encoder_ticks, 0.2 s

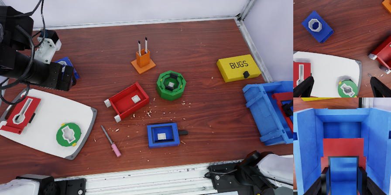R joints -59 75 58 -64 -16 -59, 171 -488 126, 32 0 -95, 2 -100 1, 62. L joints -10 79 74 -62 1 5, 309 249 187, 37 -7 -92, -26 -97 -3, 94. Camera 10 11 617, 44 -5 -90, -9 -100 0
1372,2898,2709,1323,1863,1380,62,1937,2941,2884,1340,2061,2104,94

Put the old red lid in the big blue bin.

1375,2901,2691,1344,1862,1383,52,1937,2941,2884,1340,2061,2104,96
